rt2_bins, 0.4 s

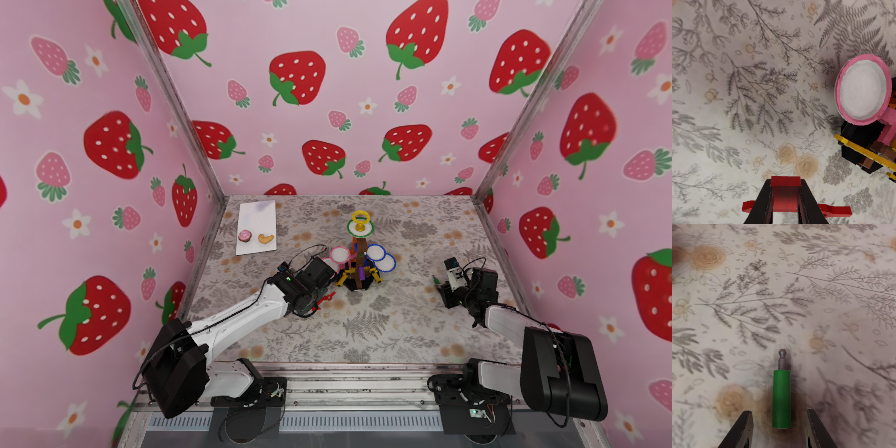R 298 -301 35, 67 20 -71, 31 -95 2, 36. L 240 139 106, 44 -6 -90, 60 -73 34, 17. Camera -118 62 886, 63 0 -78, -1 -100 -1

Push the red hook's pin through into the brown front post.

0 128 128 128 128 128 128 158 132 99 152 147 76 113 255
